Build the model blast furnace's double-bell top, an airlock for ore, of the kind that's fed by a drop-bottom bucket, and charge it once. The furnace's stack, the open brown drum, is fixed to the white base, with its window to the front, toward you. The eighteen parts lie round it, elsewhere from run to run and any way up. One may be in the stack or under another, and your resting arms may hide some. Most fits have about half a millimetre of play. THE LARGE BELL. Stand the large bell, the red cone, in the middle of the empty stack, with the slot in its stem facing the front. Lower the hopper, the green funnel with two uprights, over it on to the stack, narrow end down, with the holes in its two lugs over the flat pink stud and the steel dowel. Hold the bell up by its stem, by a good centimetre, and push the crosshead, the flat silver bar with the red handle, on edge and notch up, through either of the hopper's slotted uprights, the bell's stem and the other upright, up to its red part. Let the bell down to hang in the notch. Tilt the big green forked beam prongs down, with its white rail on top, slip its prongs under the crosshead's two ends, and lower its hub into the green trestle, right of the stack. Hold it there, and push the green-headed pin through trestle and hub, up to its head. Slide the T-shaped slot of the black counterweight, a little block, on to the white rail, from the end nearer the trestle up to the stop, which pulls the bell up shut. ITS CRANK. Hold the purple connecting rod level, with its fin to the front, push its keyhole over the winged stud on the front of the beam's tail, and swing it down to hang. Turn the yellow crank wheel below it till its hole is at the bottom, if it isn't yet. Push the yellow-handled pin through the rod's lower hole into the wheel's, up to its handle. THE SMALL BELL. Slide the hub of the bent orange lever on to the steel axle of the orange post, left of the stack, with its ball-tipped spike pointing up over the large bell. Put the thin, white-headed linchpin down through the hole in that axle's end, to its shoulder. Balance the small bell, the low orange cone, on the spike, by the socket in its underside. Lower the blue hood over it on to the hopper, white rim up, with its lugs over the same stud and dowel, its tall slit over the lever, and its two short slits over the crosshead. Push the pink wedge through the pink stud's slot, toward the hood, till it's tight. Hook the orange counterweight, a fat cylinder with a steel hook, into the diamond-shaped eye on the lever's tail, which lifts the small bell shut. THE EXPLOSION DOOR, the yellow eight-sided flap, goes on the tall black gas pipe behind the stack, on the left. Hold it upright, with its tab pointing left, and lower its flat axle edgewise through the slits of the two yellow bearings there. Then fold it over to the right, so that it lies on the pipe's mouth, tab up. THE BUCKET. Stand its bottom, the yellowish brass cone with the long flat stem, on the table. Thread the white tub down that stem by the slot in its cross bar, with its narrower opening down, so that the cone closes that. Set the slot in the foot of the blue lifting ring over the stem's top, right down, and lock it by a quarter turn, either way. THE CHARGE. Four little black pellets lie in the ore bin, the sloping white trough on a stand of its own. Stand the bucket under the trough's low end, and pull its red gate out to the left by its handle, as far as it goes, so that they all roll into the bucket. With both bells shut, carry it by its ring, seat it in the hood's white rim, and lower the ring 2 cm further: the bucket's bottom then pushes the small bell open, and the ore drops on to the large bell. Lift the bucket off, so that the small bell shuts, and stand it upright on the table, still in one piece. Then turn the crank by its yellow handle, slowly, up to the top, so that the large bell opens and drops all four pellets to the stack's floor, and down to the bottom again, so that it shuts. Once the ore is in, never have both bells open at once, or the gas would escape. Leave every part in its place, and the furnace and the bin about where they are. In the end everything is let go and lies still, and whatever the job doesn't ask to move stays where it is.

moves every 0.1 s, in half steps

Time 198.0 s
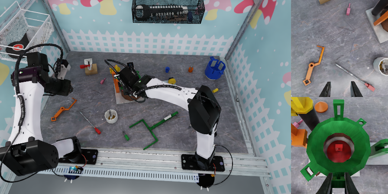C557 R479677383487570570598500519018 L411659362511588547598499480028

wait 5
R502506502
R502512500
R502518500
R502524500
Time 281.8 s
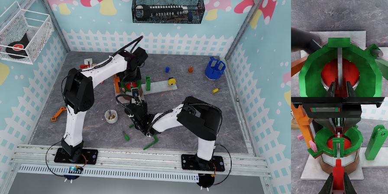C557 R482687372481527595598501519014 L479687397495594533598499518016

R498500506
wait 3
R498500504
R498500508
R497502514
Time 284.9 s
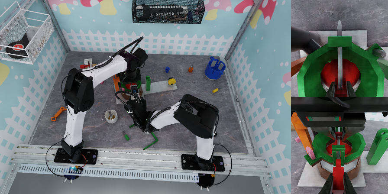C557 R481688376482527595598501519013 L479689397495594533598499518016

R500508500 L502506502
R500508500 L500506502
R500508500 L500506502
R500508500 L500506502
R500508500 L500506502
R500508500 L500506502
R500508500 L500506502
R500506500 L500504502
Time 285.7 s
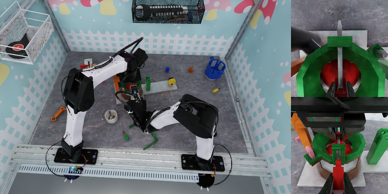C557 R481688376482527595598501519013 L479689397495594533598499518016

R500506500
R500504500
R500504500
R500504500
R500504500
R500504500
R500504500
R500504500
R500504500
R500504500498500500528 L502502500500500500528
R500504500498500500528 L502502500500500500528
R500504500498498500523 L500502500500500500523
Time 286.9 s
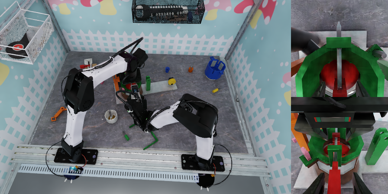C557 R482689378483527595599500517040 L480689397495594534598499518042

R494502492
R489500489
R491500488
R491500488
R491500488
R491500488
R491500488
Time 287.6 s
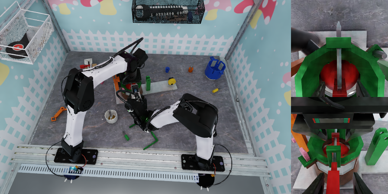C557 R482689378483527595598501517040 L480689397495594534598499518042

R491500488
R495500490
R498500492
R496500492
R498500492
R498500492
R498500492
R498500492
R498500492
R498500492
R498500494
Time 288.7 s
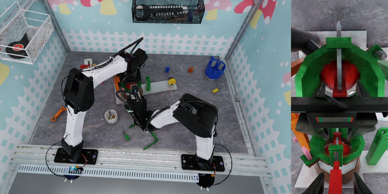C557 R481689377482527594598501519040 L480689397495594533598499518042

R500500496
hold
hold
R507486476
R511472451
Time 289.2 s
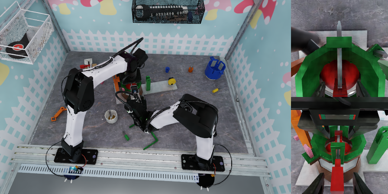C557 R481689375481528594598500520040 L479689397495594533598499518042

R524460431
R536452426500506504500
R541466448498510502500
R565478472492512498500 L502484494
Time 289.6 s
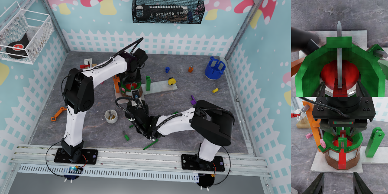C557 R482681364477528593597502523040 L479689397495594533598499518042

R586488489486514495500 L503466490
R604490494480512493500 L503452486
R582492499484510495500 L508448492
R580500497480508493500 L515436485506504496500
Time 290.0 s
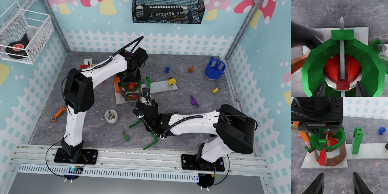C557 R494676362481534592598503519040 L479687395493595531598501518042

R582508491477504491500 L519426477508510496500
R596504491473504490500 L524412471510514493500
R578502492480504493500 L521420477510512493500
R576504490477504491500 L523418475512516493500
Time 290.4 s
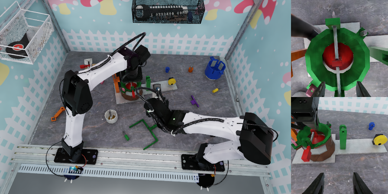C557 R506673362483542589599503517040 L482679391496594533599500513042

R577510488475502489500 L526420468512522493500
R594504489473504491500 L532414460512528495500
R574500490480504493500 L528422470512524493500
R569500486478500493500 L528418470514526493500
